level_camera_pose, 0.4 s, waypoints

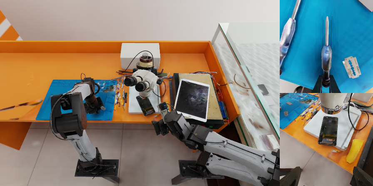R 101 708 332, -38 63 68, 87 -1 50, 89. L -267 821 432, 0 100 1, 87 -1 49, 13. Camera 841, -1 82 57, 100 1 0
R525677333462563568587499550089 L433705358500600501587499549013

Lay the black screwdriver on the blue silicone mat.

R525677333461563568587500549089 L432704359499600502587500549000
